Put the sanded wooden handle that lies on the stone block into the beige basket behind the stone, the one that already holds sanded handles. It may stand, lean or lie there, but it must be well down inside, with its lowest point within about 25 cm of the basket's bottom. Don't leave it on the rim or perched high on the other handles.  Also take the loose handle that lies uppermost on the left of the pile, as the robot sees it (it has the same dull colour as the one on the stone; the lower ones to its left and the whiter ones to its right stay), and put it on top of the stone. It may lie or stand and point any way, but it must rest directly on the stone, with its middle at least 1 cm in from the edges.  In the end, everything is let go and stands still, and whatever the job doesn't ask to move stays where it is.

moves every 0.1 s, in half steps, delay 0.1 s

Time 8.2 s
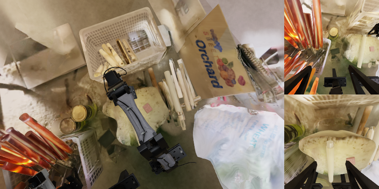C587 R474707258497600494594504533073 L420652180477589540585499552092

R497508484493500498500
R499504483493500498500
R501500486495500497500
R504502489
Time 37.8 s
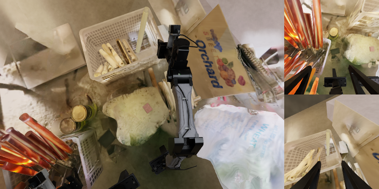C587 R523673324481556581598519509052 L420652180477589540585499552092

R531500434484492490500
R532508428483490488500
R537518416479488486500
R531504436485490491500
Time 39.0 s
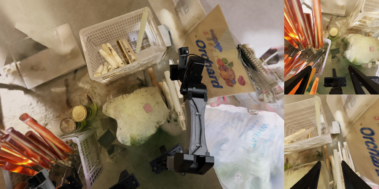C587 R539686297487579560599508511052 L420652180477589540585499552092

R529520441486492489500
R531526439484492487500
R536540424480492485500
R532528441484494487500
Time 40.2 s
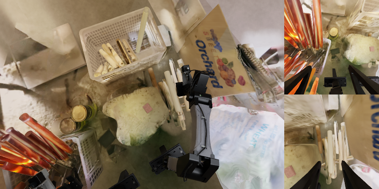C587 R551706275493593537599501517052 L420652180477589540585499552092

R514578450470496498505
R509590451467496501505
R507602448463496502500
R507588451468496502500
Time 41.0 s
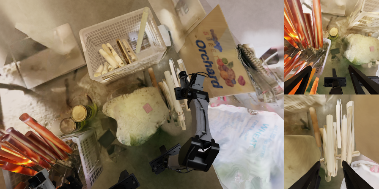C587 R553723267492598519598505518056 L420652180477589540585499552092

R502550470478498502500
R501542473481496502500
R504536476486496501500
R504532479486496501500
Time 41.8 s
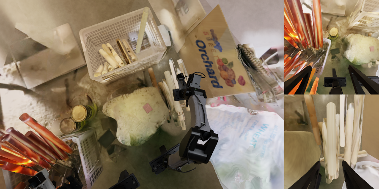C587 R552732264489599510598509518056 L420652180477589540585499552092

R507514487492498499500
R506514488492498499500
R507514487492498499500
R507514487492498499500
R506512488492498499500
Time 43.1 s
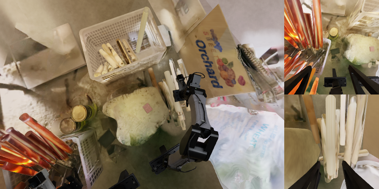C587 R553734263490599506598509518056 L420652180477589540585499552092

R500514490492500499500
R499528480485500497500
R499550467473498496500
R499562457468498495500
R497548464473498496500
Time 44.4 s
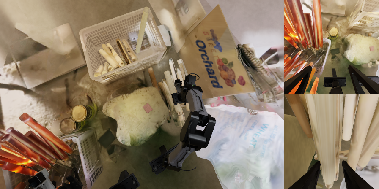C587 R555748254493599485598510517056 L420652180477589540585499552092

R487528493
R487530493
R485532491
R485526491
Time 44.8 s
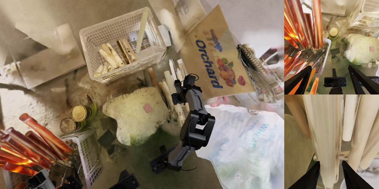C587 R555750254493598484598509517056 L420652180477589540585499552092

R487522493
R488516494499500498495
R488516494499500498495
R488516494499500498495
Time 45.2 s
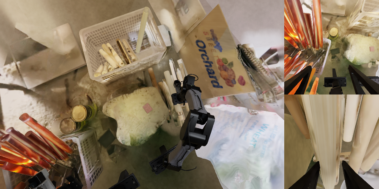C587 R554751254493598484598509517056 L420652180477589540585499552092

R489516493499500498494
R492514493500500500495
R495508497500500500494
R497502500500502500494
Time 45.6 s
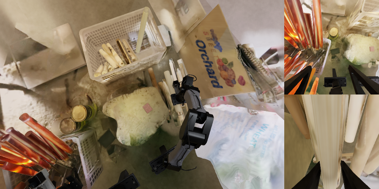C587 R553753253494598483598509518048 L420652180477589540585499552092

R498500501500502500494
R498500501500502500494
R500500500500500500494
R502500499500500500494
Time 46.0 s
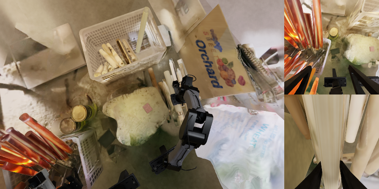C587 R553753253494598483598509518042 L420652180477589540585499552092

R502500499500500500494
R502500499500500500495
R502500499500500500495
R502500499500500500507
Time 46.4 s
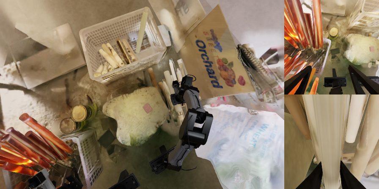C587 R553753253494598483598509518040 L420652180477589540585499552092

hold
hold
hold
R504480512506500498490
R506460523513500497490
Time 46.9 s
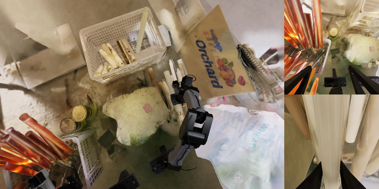C587 R553753253494598483598509518040 L420652180477589540585499552092

R509420537522498495490
R512380550531496493490
R512336550535488495490
R507358541529488497490
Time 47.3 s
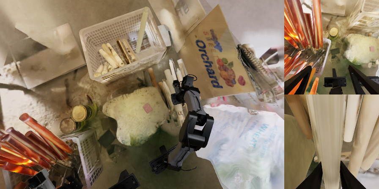C587 R553748256496599489598506519040 L420652180477589540585499552092

R502354519521482501490
R493354498514476504490
R487332487512472506490
R490354498514478504490
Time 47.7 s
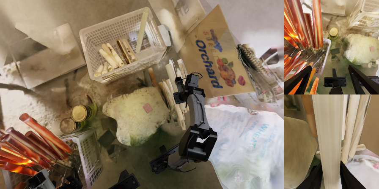C587 R554731257497600497597503526040 L420652180477589540585499552092

R469356487517478505490
R444368463513476507490
R424390444510478510490
R408412438510480510490
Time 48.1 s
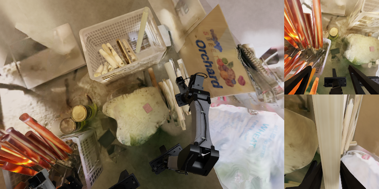C587 R552714255499600502594501533040 L420652180477589540585499552092

R404438439509482511490
R426458457508488509490
R430464461509494508490
R427466461512498508490
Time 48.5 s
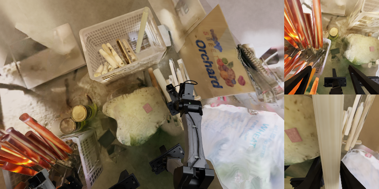C587 R541708246498600502591501542040 L420652180477589540585499552092

R415466455513500507490
R432464473516500507490
R433466477516502507490
R433470474516504507490
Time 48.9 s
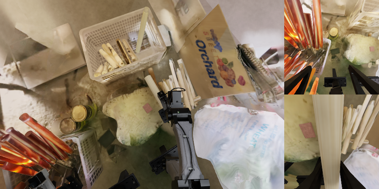C587 R531708238497600501589502545040 L420652180477589540585499552092

R419472463516502507490
R434470476516502507490
R437470479518504509490
R436474475516504507490
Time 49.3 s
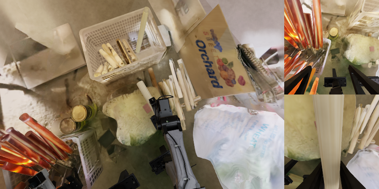C587 R520707230497600502588502547040 L420652180477589540585499552092

R421476463516502507490
R437474476516502507490
R440480479516506507490
R440488479518508506490
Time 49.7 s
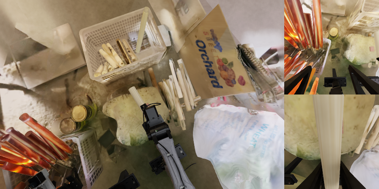C587 R510708223496600503587502549040 L420652180477589540585499552092

R431494471518506506490
R431510476518504509490
R442522488519508511490
R456520502518510509490
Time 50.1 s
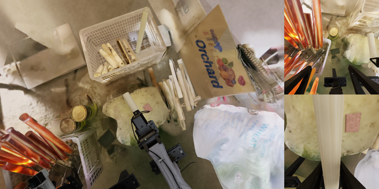C587 R501712215498600503587500550040 L420652180477589540585499552092

R462520513518508509490
R465520520516508510490
R468524518515506509490
R471520515512504508490
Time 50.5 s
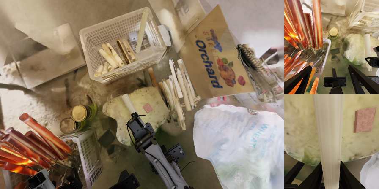C587 R498718213498600505588500547040 L420652180477589540585499552092

R474512519515502509490
R476508522515500509490
R479506519512500508490
R483502517511500507490
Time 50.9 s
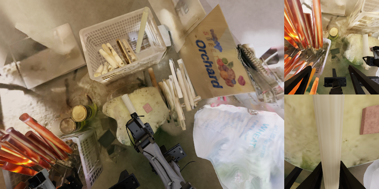C587 R497722213497600507589500547040 L420652180477589540585499552092

R484502513509500505490
R486504511507500505490
R488508510507500505490
R489506509505500503490
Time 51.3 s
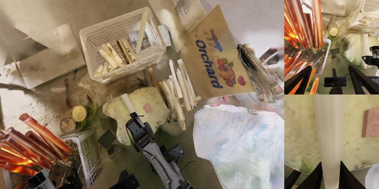C587 R496724214495600509589500546040 L420652180477589540585499552092

R491502508505500503490
R492496506
R491496505
R492496506
R492496506
R494496505
R494496505
R494496505
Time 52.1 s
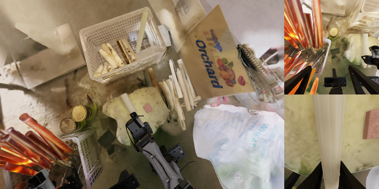C587 R495725214495599509589500546040 L420652180477589540585499552092

R494498505
R494498505
R494498505
R494498505
R494498505
R494498505503498503523
R494498505503498503523
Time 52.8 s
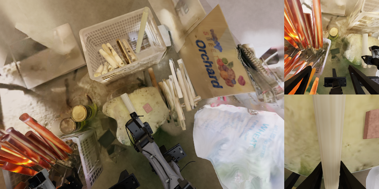C587 R495725214495599510589500546042 L420652180477589540585499552092

R496496501501498502516
R505498493
R508500488495500497500
R510500490495500497500
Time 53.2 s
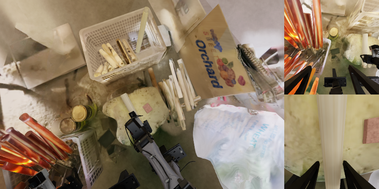C587 R493725216493599513589500546060 L420652180477589540585499552092

R503484495501500502500
R498468501508500507500
R493448508514500514500
R490438510519500518500
R490428510522500521500
R492424509523500522500
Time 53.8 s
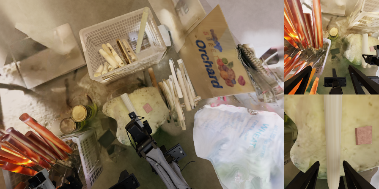C587 R491717218484596523588503547060 L420652180477589540585499552092

R492416506526500523500
R494412505529500526500
R495426504523500522500
R495442504518500516500
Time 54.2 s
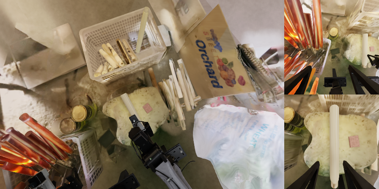C587 R490705220473589536588507547060 L420652180477589540585499552092

R498472501509500508500
R498488501
R498492501
R498494501
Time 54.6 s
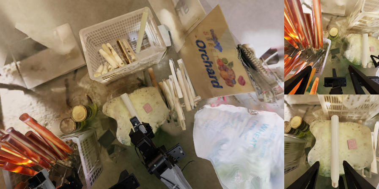C587 R490698220468584543587509548060 L420652180477589540585499552092

R498494501
R498494501
R498494501
R498494501
R498496501
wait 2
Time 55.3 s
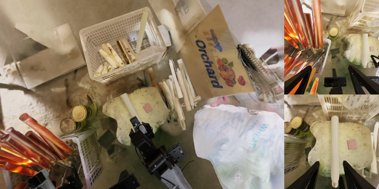C587 R490698220467584543587509548060 L420652180477589540585499552092

hold
hold
hold
hold
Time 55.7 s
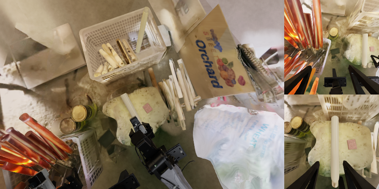C587 R490698220467584543587509548060 L420652180477589540585499552092

hold
hold
hold
hold
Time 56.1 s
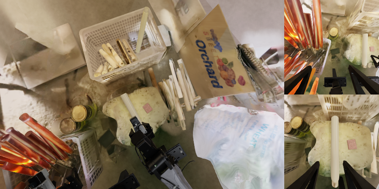C587 R490698220467584543587509548060 L420652180477589540585499552092

hold
hold
hold
hold
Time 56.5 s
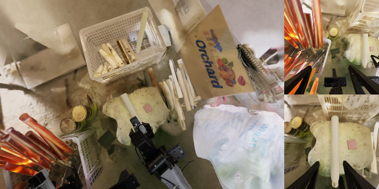C587 R490698220467584543587509548060 L420652180477589540585499552092

done
